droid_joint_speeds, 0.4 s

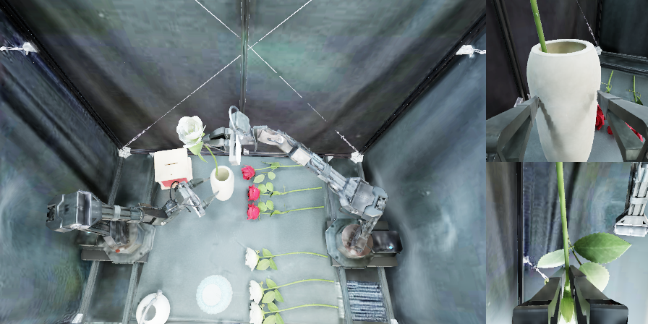R joints -31 15 -34 50 39 -50, 213 112 494, 2 99 -14, -100 1 -7, 2. L joints 16 -7 64 -25 -59 14, 177 115 211, 59 -81 -2, -81 -59 -1, 61. Camera -175 4 1149, 44 -1 -90, 2 -100 2

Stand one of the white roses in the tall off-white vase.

[0.01, -0.04, 0.23, 0.15, -0.10, -0.21, 1.00, 0.00, 0.00, 0.00, 0.00, 0.00, 0.00, 0.00]
